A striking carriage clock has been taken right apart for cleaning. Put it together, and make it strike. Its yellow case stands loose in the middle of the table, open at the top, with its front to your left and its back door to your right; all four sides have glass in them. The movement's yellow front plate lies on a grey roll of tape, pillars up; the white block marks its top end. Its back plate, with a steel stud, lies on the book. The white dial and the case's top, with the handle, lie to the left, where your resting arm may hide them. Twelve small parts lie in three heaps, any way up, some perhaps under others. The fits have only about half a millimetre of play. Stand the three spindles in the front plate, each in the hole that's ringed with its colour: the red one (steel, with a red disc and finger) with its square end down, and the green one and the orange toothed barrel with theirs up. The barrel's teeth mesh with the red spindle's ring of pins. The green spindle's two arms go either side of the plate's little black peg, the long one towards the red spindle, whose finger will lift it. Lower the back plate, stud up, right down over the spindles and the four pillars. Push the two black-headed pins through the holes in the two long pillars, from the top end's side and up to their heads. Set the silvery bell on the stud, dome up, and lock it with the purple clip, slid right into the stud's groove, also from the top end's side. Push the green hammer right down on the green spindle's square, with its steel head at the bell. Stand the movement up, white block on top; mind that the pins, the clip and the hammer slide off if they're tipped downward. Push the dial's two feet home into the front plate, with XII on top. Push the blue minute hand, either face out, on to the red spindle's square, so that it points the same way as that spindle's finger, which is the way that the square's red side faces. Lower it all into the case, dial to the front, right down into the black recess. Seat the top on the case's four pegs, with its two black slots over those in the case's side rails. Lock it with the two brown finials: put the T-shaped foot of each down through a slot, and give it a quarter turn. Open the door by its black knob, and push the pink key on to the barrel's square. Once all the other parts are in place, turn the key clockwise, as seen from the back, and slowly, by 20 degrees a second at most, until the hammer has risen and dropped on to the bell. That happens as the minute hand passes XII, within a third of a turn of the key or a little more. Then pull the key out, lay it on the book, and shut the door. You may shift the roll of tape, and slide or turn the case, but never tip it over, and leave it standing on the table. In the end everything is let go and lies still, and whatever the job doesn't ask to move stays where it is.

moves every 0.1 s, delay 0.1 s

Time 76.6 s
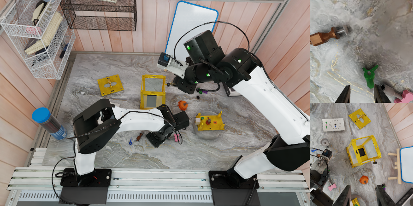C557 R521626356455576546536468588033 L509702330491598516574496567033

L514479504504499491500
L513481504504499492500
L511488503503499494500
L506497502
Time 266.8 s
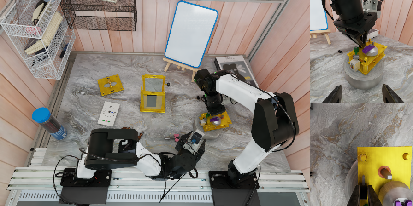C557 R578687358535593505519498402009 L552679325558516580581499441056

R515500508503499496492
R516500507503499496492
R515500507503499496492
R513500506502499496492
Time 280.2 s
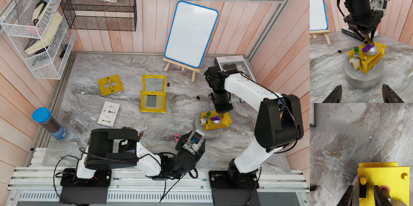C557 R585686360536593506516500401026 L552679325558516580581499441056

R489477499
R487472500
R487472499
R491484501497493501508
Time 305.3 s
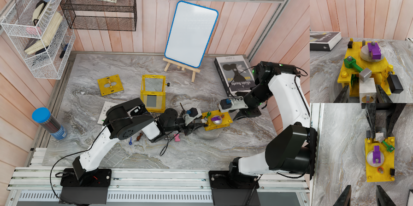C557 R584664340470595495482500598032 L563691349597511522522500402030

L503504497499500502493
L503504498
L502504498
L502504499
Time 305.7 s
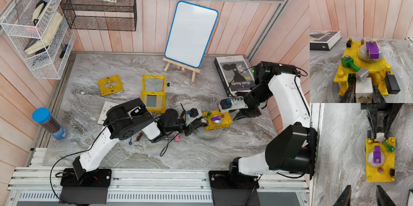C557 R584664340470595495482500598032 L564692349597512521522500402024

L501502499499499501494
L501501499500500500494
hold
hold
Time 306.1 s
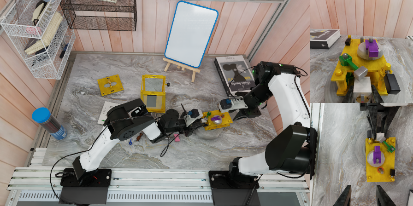C557 R584664340470595495482500598032 L564692348597513522522500402020

hold
hold
L500499500500500500480
L500499500500500500480
L500499500500500500481
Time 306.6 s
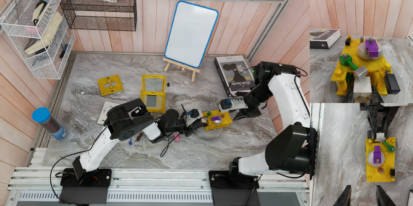C557 R584664340470595495482500598032 L564692348597513522522500402020

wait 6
L500497500500500502490
L499494500499500504490
L498486499498501511490
L498478499498502517490
L491471495497502523490
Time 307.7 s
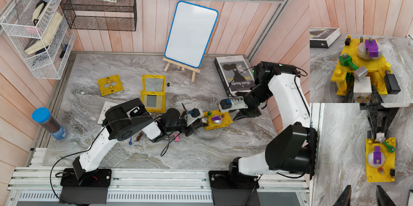C557 R584664340470595495482500598032 L564691348596520521522500402020

L485466492498503525490
L478464488498503526490
L474463486498504527490
L467466481498504527490
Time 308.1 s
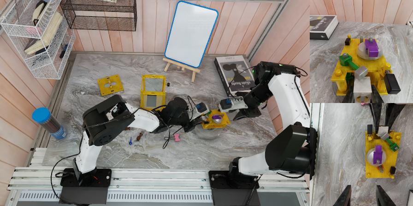C557 R584664340470595495482500598032 L560683347588543519520501402020

L460468477498504527490
L452469472498505526490
L448470470498505526490
L446474469498505526490
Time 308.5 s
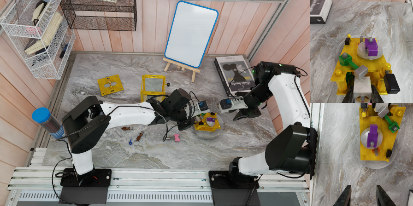C557 R584664340470595495482500598032 L547676340571569514516503401020

L445476469498505526490
L444484468498505526490
L442490468498504527490
L441494469498504526490
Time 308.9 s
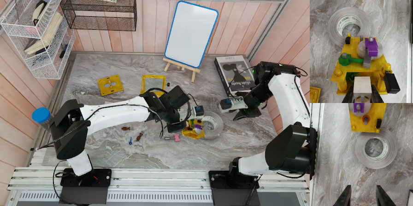C557 R584664340470595495482500598032 L534674333551585509511504401020

L446487472499504523490
L452477476501504518490
L450480475500503519490
L454485477499503521490
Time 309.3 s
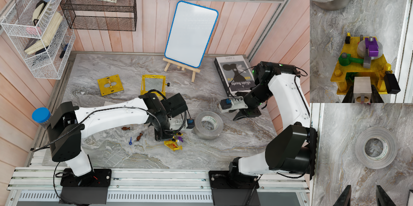C557 R584664340470595495482500598032 L517677324524597505506503400020

L459489480498502523490
L466496485498501524490
L472505489497501525490
L477507492497500521490
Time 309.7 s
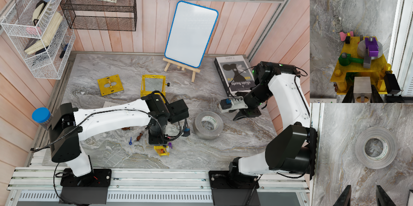C557 R584664340470595495482500598032 L510675319505600504499504400020

L474509493497498519490
L471505494497497516490
L475500495498497512490
L475500495498497512490
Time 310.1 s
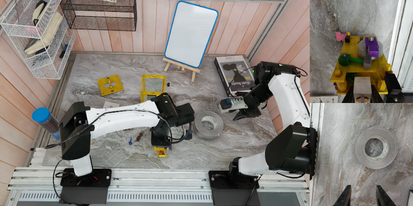C557 R584664340470595495482500598032 L510678318498600503497503400020

L475499495498497512490
L475500495498497512490
L474500495498497512490
L475500495498497511490
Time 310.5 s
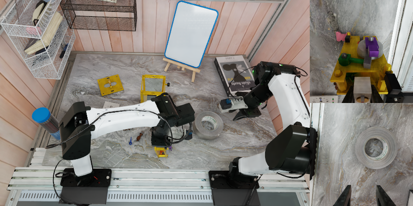C557 R584664340470595495482500598032 L510678318497600503498503400020

L476500495498498511490
L478500494498498510490
L480500494497499509490
L484500494497500507490
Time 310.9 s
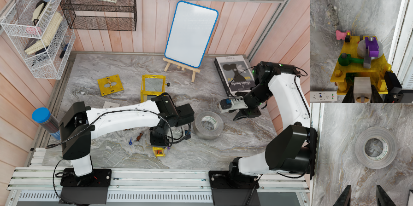C557 R584664340470595495482500598032 L508678318493600504500504400020

L487501494497500505490
L491501494497500504490
L493502494497500503490
L494501494497500503490
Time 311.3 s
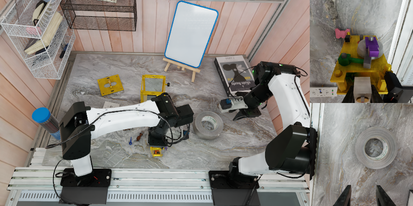C557 R584664340470595495482500598032 L506677318490599504500504400020

L494501494497500502490
L494502495497500502490
L496502496
L503500500
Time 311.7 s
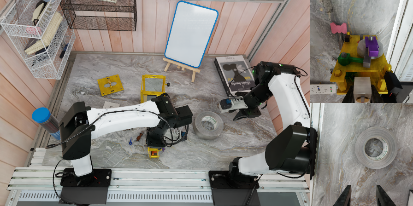C557 R584664340470595495482500598032 L502678316483599502499501400020

L518497506502500492490
L524497508504500489490
L500500500500500500490
hold
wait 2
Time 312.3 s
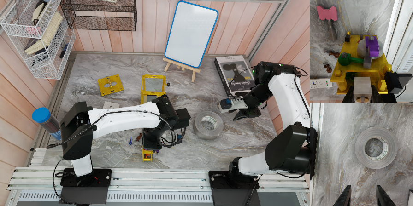C557 R584664340470595495482500598032 L498678315477597499500499400020

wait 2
L501501501
L501502501
L501504501502500499490
L501506501
L501507501503500498490
L501508501503500498490
L501508502503500498490
L502507502
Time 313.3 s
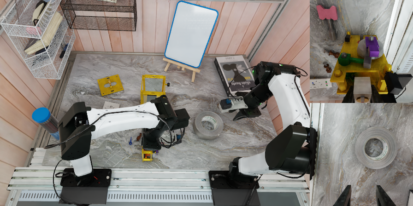C557 R584664340470595495482500598032 L498678315478598499500499400020

L502507502
L502507502
L502507502
L503507502
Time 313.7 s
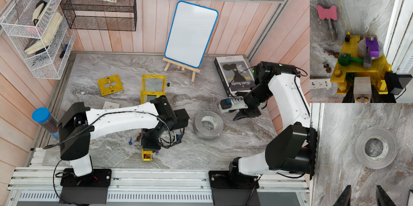C557 R584664340470595495482500598032 L498679315478598500500500400020

L503507502
L503507502
L503507502
L503507502
L503507503
L503507502
L503507502
L503504502
L503501502
L503501502501500500514
L503502502
L503501502
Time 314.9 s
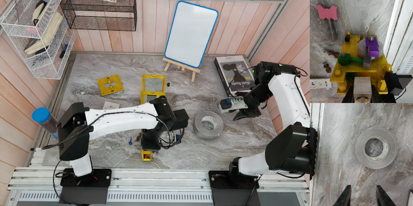C557 R584664340470595495482500598032 L497679315479598500500500400026

L503501503501500500490
L503501503501500500489
L503501502501500500493
L503500502
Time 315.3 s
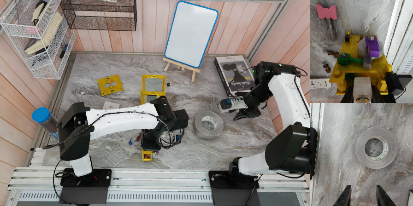C557 R584664340470595495482500598032 L497679315478598500501500400023

L503499503
L503499502
L503499502501501498507
L503499502501501498507
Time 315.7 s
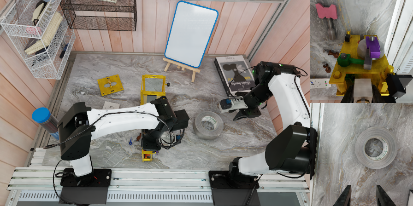C557 R584664340470595495482500598032 L497679315477597500501500400023

L503499502501501498505
L503499501
L503499501
L502499501
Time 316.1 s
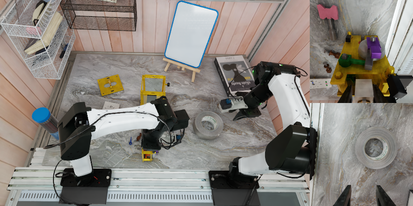C557 R584664340470595495482500598032 L498679315478598501501501400028

L502498500
hold
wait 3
L501495500
L501492500
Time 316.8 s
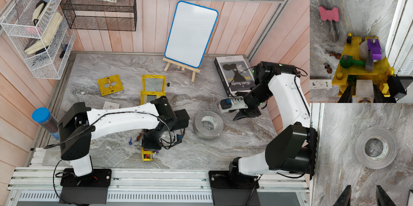C557 R584664340470595495482500598032 L498679315479598501501501400028

L503483499
L502475498
R492500497 L500480498
R483501494501501499500 L495491497498499504500
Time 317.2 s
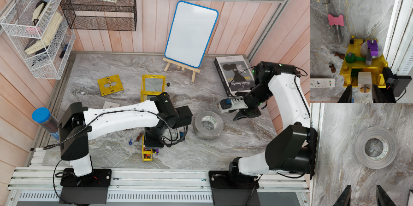C557 R584664340470595495482500598032 L502673316483599503500503400028

R461502486503503498500 L470495516497484505540
R441500479507505498500 L450490536497469503540
R426498474509508500500 L434492553498456501540
R422497476510513503500 L427496555499450499527
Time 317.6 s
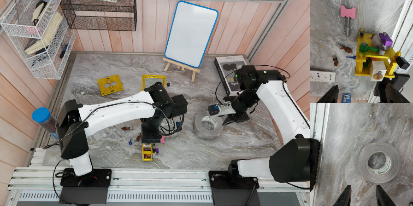C557 R570666334471596495477499597032 L495670324483599500516503401071

R419500479507518507500 L430508549499451498517
R417501482506521510500 L436519548499453498500
R414500484503522514500 L442530550500454496500
R411497486502522518500 L447537552501454495500
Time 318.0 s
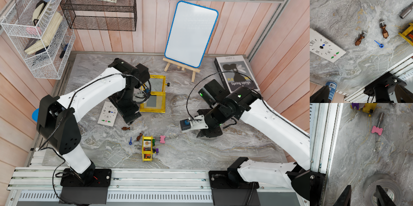C557 R543667321467594499479494598032 L471670344486599494565504424092

R408495487498521521500 L451548552501456495500
R405496487494519524500 L454556552501457495500
R417497495493516522500 L469556541502467495500
R430497502494513520500 L482553531503475495500
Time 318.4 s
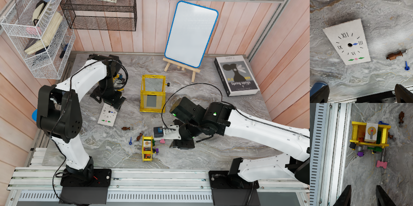C557 R517670313454589498491497600032 L453683361492599490592503460092

R451495508497510516500 L496539517502485496500
R466494509499506513500 L504528508501491496500
R478491506501503510500 L504517503501494497500
R484491504502501508500 L503513499499495498500
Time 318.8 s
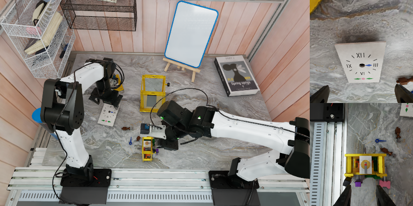C557 R506672314446584499500502600032 L450692368495600493596503473092

R487492504502501507500 L502511497498496498500
R489493503502501506500 L501510496497496498500
R490494503502501505500 L501510495497497498500
R491494503502501505500 L501510494497497498500
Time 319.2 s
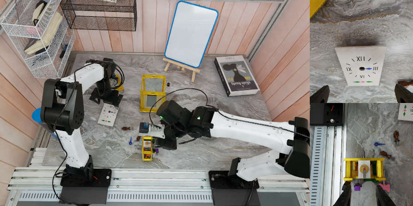C557 R504671315444583499501502600032 L450693368496600495597503475092

R492494502502500504500 L501509494497498498500
R494496501 L501506496498498499500
R497497500 L500503499
R498499500
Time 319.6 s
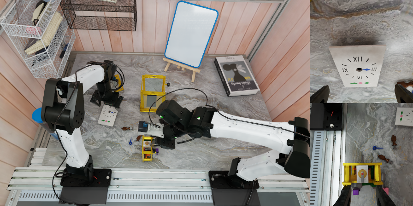C557 R502670315441581500501500600032 L451695367497600492597501476092

hold
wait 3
R499502499 L497502499
R498504498 L496505499499499500500
R494510498500499500500 L495512498
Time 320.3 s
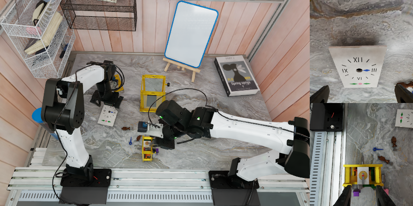C557 R501670315440580500500500600032 L450696367498600492597500478092

R492515500 L495517499
R490519500499499500500 L496521498
R489518500 L497522500
R489513500 L499518503
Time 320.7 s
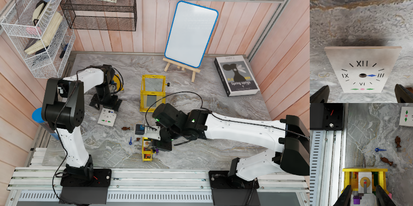C557 R499675314441581499500501600032 L448702365497599489598500479092

R490509500 L500514504
R494508499 L501509505
R497507499 L500506505
R500506499 L500503504
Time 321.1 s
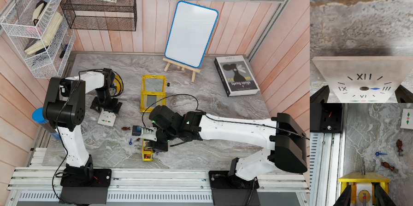C557 R496677315440580499499500600032 L448706365498599490598500480092

R501505499 L500501503
R502505499
R502504498
R503504498499500498489 L500500500500502500489
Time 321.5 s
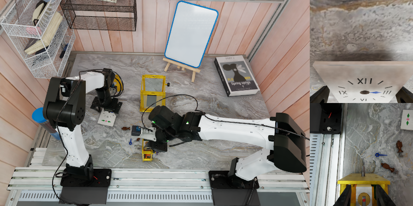C557 R496678315439579499499500600032 L448707365498600491598500480092

R503504498499500498489 L500500500500502500489
R503504499499500499494 L500500500500502500493
R502503499
R502502499
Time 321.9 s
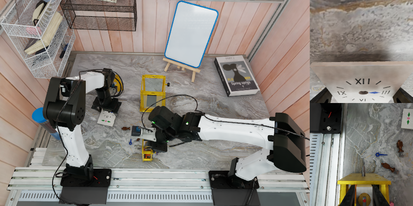C557 R496678315440580499499500600022 L448707365498600491598500478082

hold
hold
hold
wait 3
R501501499499500499479 L500500500499500500460
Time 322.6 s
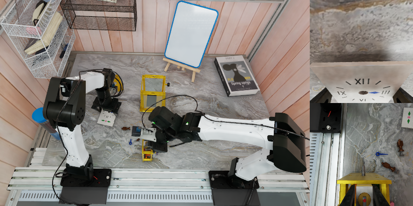C557 R496678315440580499499500600022 L448707365498600491597500478082

R501500499500500499479 L500500500499500500460
R501500499500500499481 L500500500500500500460
R501501499500500499481 L500500500500500500460
R501500499500500499481 L500500500500500500460
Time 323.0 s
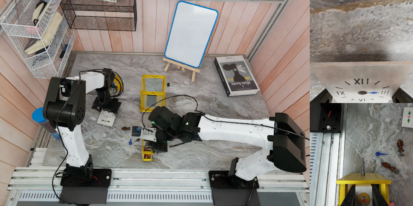C557 R496679315440580499500501600020 L448707365498600491597500478080

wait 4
R500497500 L500496500
R500495500 L500493500
R500489500 L500483500
R499483500 L500473500
R502478506501499501490 L513455495508504494490
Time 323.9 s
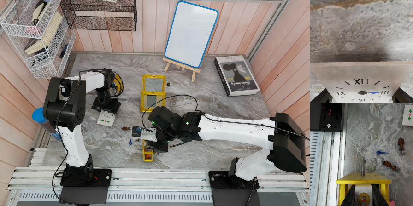C557 R497678314442581498499502600020 L448706365498599490597500478080

R503473512501499503490 L526440490518508488490
R506469522502496505490 L545429477530515477490
R508466529503494507490 L560428469538521469490
R508462534505492510490 L573438465544529461490
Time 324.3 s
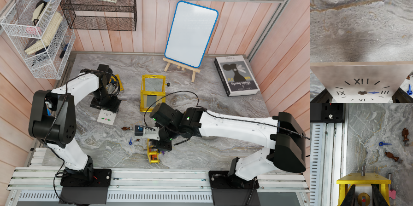C557 R504678316450586493499507600020 L456688357513599511594491467080

R504459533507489512490 L580445468548535457490
R501455531507487514490 L582455473549539457490
R500454530507485515490 L582457476550541457490
R501457530507485514490 L574461483547538461490
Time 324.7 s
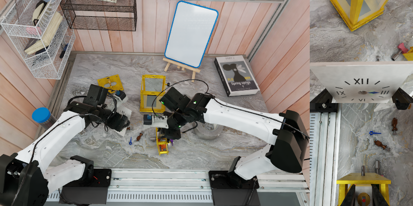C557 R510674324451587491495507600020 L473681342551580533574478437080

R503461529506485513490 L565462486544535464490
R503465525506485512490 L554461492540529469490
R502466522506485512490 L545460494537524473490
R498468517506487512490 L537462496533520477490
